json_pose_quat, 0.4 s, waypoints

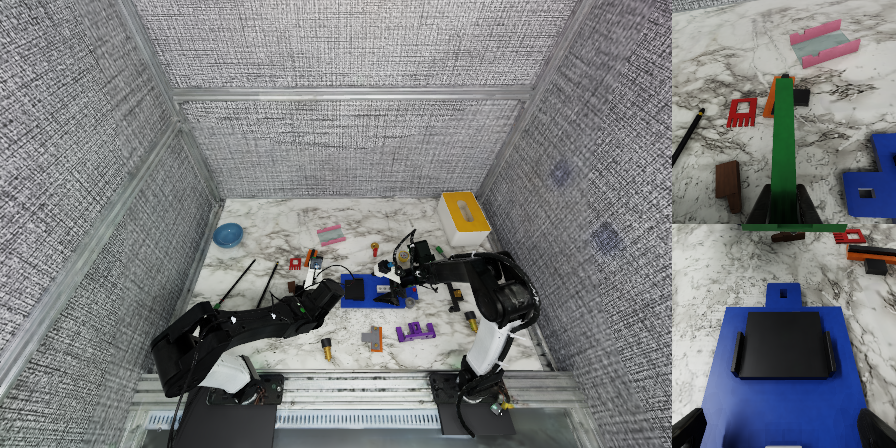R 295 -78 44, 1 85 -52, 100 -2 -2, 93. L 283 131 103, 83 8 -55, 0 -99 -14, 14. Camera -138 52 897, 64 0 -77, 0 -100 -1
{"right": {"position": [0.295, -0.078, 0.044], "rotation": [0.349, -0.626, -0.607, -0.345], "gripper": 0.093}, "left": {"position": [0.283, 0.131, 0.103], "rotation": [0.063, -0.879, 0.033, -0.472], "gripper": 0.014}}

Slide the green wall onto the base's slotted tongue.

{"right": {"position": [0.295, -0.073, 0.050], "rotation": [0.352, -0.617, -0.606, -0.358]}, "left": {"position": [0.270, 0.094, 0.074], "rotation": [0.033, -0.866, 0.026, -0.498], "gripper": 0.000}}
